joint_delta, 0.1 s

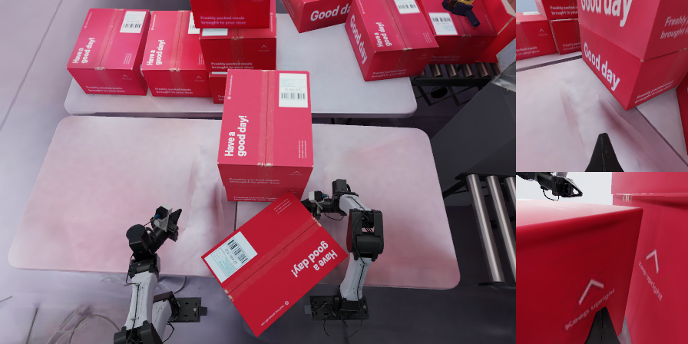R joints -4 125 71 -37 -84 -89, 374 -166 97, 7 99 -10, 100 -7 -3, 0. L joints 14 57 23 12 42 14, 318 274 192, 83 -48 -28, -49 -87 1, 0. Camera -17 0 1248, 42 -1 -91, -1 -100 1

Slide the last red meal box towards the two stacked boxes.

R549511502487484509500
